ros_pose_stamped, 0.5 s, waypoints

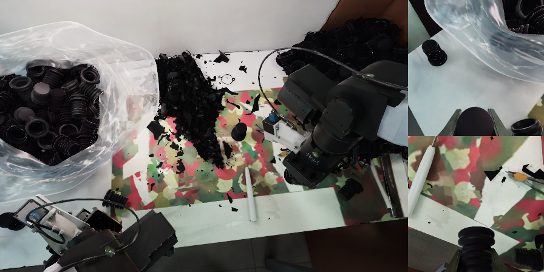R 244 -177 77, -16 -4 -99, 55 -83 -6, 28. L 196 269 72, 52 61 -60, 75 -66 -4, 27. Camera 148 48 541, 39 -7 -92, -9 -100 4
right_pose: {position: {x: 0.2437, y: -0.1770, z: 0.0768}, orientation: {x: -0.953, y: -0.290, z: 0.083, w: 0.006}}
right_gripper: {position: 0.0278}
left_pose: {position: {x: 0.1963, y: 0.2688, z: 0.0717}, orientation: {x: -0.818, y: -0.359, z: -0.403, w: 0.199}}
left_gripper: {position: 0.0275}

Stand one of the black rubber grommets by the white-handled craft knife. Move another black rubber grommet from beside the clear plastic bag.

right_pose: {position: {x: 0.2388, y: -0.1673, z: 0.0609}, orientation: {x: -0.915, y: -0.385, z: -0.053, w: 0.103}}
right_gripper: {position: 0.0173}
left_pose: {position: {x: 0.1882, y: 0.2003, z: 0.0599}, orientation: {x: -0.926, y: -0.277, z: -0.214, w: 0.139}}
left_gripper: {position: 0.0165}
